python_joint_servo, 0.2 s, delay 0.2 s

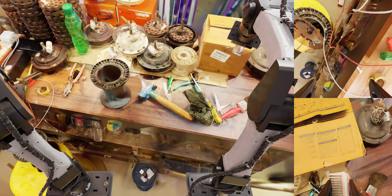R joints -8 105 101 -53 13 18, 455 -334 221, 50 -30 -81, -50 -87 2, 27. L joints 45 101 67 -42 -2 -65, 260 493 57, 16 20 -97, 92 32 22, 78. Camera -102 11 686, 55 0 -84, 1 -100 1
right.servo_j([-0.136, 1.825, 1.768, -0.931, 0.233, 0.308])
right.gripper.move(0.027)
left.servo_j([0.778, 1.763, 1.178, -0.729, -0.027, -1.140])
left.gripper.move(0.078)

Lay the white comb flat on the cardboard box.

right.servo_j([-0.075, 2.020, 2.080, -0.954, 0.179, 0.225])
right.gripper.move(0.000)
left.servo_j([0.683, 1.862, 1.344, -0.884, -0.049, -0.865])
